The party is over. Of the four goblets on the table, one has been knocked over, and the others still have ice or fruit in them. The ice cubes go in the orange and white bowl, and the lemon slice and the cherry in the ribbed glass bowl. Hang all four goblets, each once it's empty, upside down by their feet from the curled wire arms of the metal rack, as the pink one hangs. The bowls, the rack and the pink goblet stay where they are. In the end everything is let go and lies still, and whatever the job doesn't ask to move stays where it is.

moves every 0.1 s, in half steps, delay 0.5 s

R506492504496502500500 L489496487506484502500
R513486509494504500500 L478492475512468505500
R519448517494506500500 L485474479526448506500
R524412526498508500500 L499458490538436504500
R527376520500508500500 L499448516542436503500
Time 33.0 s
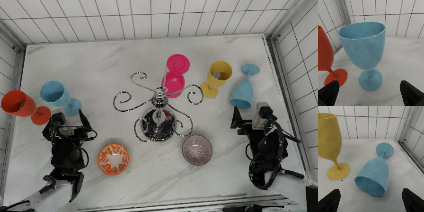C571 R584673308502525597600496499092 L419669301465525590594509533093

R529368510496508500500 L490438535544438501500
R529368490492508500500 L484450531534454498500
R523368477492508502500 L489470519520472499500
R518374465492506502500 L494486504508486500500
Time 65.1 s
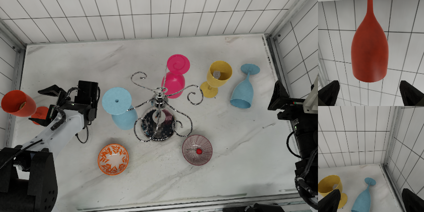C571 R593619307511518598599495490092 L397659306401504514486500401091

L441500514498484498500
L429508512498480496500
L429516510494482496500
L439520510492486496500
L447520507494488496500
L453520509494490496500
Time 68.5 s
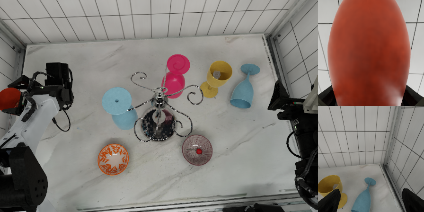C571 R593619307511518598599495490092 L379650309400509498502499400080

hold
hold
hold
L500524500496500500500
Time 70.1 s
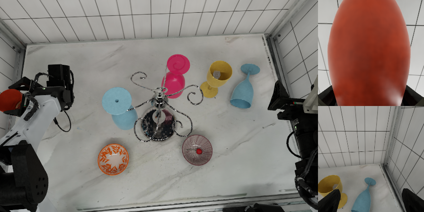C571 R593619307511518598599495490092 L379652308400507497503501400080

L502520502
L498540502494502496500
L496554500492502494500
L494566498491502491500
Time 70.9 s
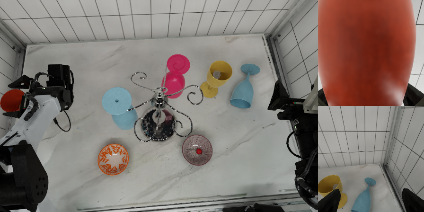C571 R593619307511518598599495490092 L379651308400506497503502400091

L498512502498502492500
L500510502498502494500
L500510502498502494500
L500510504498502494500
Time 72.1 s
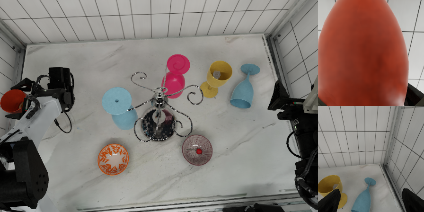C571 R593619307511518598599495490092 L378656308400508496504500400091

hold
hold
L500500500500500500494
L500500500500500500494
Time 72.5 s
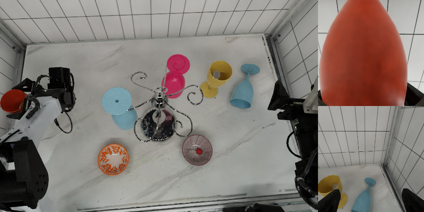C571 R593619307511518598599495490092 L378657308401510497503500400091

L500500500500500500488
L500500500500500500488
L500500500500500500488
L500500500500500500488
L500500500500500500494
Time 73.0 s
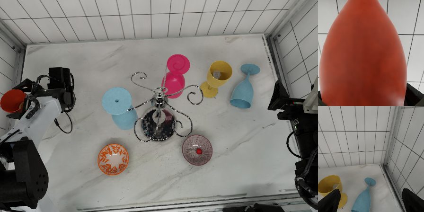C571 R593619307511518598599495490092 L378657308401510497503499400088

L500500500500500500494
L500486500500500500494
L500470498498500500504
L500448498
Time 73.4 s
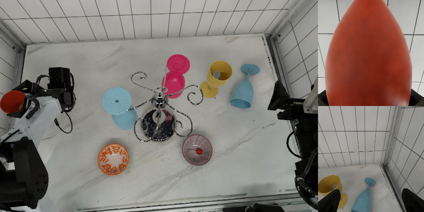C571 R593619307511518598599495490092 L378657308401510497503500400080

L498430496
L498426494504500502500
L498428494508500502500
L500448494506500502500
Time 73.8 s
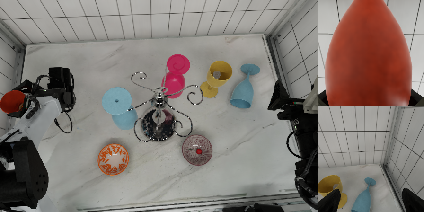C571 R593619307511518598599495490092 L378657308401511497503499400080

L502470498
L502482496
L502484496
L502482498
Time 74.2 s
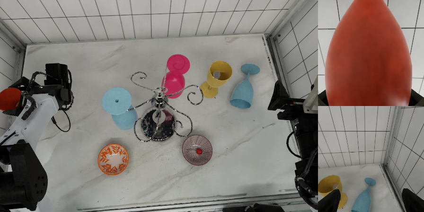C571 R593619307511518598599495490092 L378652309401511497503498400080

L502482498
L502482498
L502482498
L502482498
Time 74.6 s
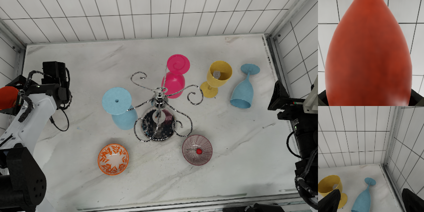C571 R593619307511518598599495490092 L378650308401511497503499400080

L502484498
L502484498
L502486498
L502490500
L502496500
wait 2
L520498495492508494500
L539498490489514487500
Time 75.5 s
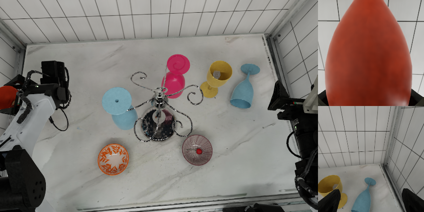C571 R593619307511518598599495490092 L378648308401511497503500400080

L566486476485526475500
L590482465482536465500
L613474449481546457500
L626470438481552455500
L630480432481554457500
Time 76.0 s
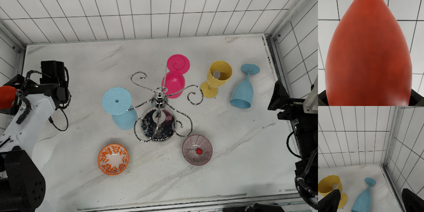C571 R593619307511518598599495490092 L379647308401511498502500400080

L628492432478554463500
L626510432476554468500
L624520431476554472500
L631524426478558475500
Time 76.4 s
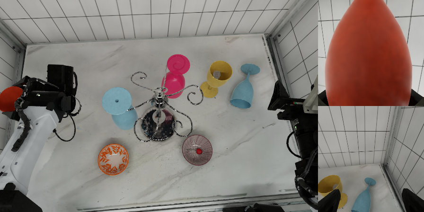C571 R593619307511518598599495490092 L393637303404524516484501401080

L637524422479560477500
L641526418481564479500
L641528418481566479500
L641530416481566481500
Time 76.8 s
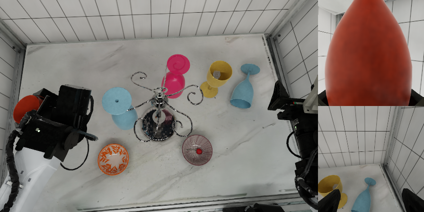C571 R593619307511518598599495490092 L414627292418539542456505410080

L641528416483566481500
L647524417485564479500
L649518419487564477500
L661522428487556475500
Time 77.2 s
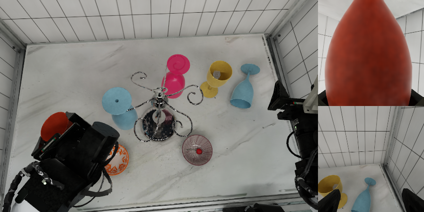C571 R593619307511518598599495490092 L438624280443548567428509432080

L674526439488550473500
L683532455490540471500
L688540465490534469500
L689546482490526465500
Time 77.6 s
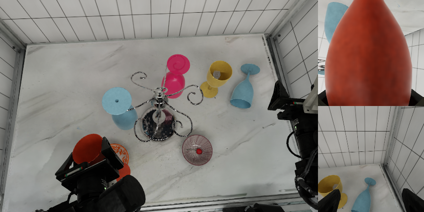C571 R593619307511518598599495490092 L461624266477554581408515464080

L695544492490522461500
L694552514493514457500
L693558530493510455500
L684570537491508453500
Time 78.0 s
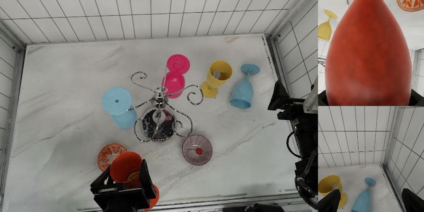C571 R593619307511518598599495490092 L485626256505557582403523490080

L680576539489508449500
L662586538485506447500
L648596533479504445500
L625606520471502442500
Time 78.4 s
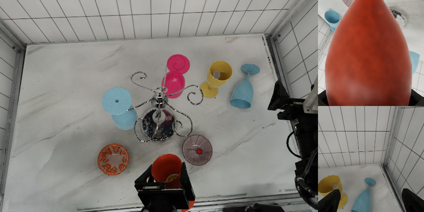C571 R593619307511518598599495490092 L510633257519557580407535497080

L606616510463500442500
L580608503456496439500
L562604498450494437500
L542572501450490437500
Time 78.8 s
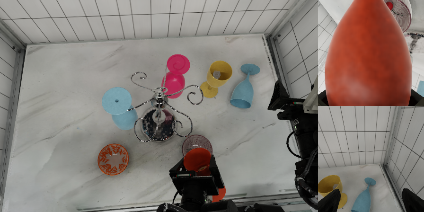C571 R593619307511518598599495490092 L532647262528556578413550496080

L532544502450490437500
L526524504454488439500
L520516503456490441500
L516510501457490443500
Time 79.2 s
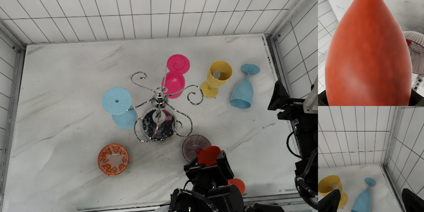C571 R593619307511518598599495490092 L544661265539559571427567485080

L514502499459490443500
L516494501459490443500
L516490501459490443500
L516494501459490443500
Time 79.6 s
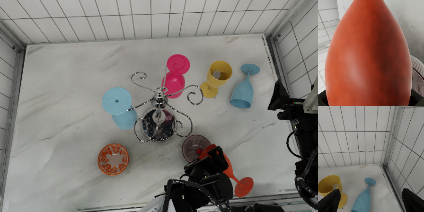C571 R593619307511518598599495490092 L544668267547562563447577464080

L514496499459490445500
L512498497457492447500
L512496499457492447500
L510494499457492445500
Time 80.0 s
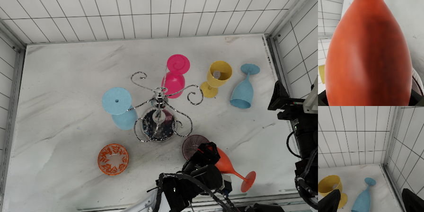C571 R593619307511518598599495490092 L542671269553562557467578446080

L512492497459492445500
L512496493457492447500
L512496493457492449500
L510508493457492451500
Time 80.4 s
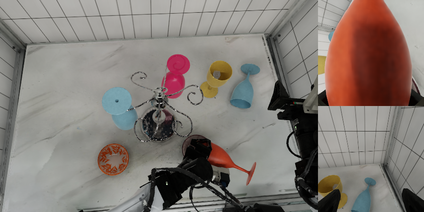C571 R593619307511518598599495490092 L541673271560561552487571431080

L506520492457492455500
L503524490464496464500
L500526492470498472500
L508510494481502479500
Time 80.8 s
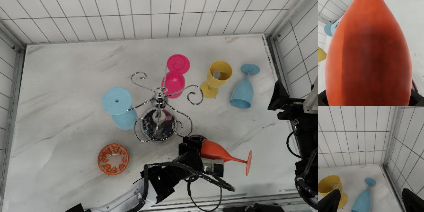C571 R593619307511518598599495490092 L539675272566559547506557418080

L514496497489504481500
L516496495495506486500
L514498493497508488500
L514498493497508488500
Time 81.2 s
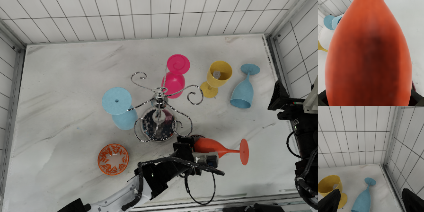C571 R593619307511518598599495490092 L537677273571556543522541411080

L514498493497508488500
L514498493497508488500
L514498493499508490500
L512500495498508492500
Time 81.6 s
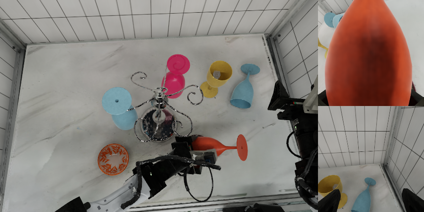C571 R593619307511518598599495490092 L537677273572555542526535410080

L506506496498506494500
L502510498
L500510498
L498508498
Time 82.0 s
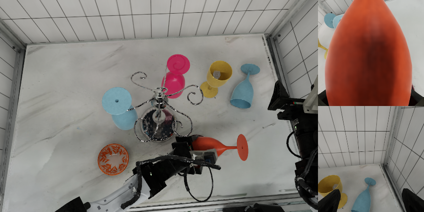C571 R593619307511518598599495490092 L538676273574553542526534410080

L498504498
hold
hold
hold
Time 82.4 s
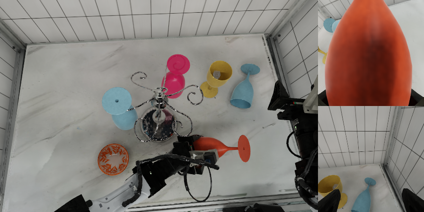C571 R593619307511518598599495490092 L539676273577551539525533409080

hold
L501494514506486496500
L504486526513472491500
L499466548521448479500
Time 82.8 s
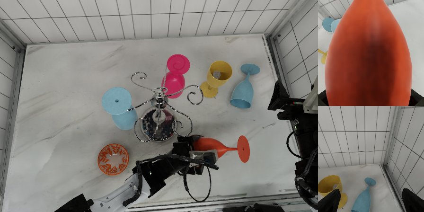C571 R593619307511518598599495490092 L539676272577551539524533409080

L492446564528428468500
L486418569535414454500
L479394577540404442500
L464394568540400438500
L454396557540398436500
L448406539536398436500
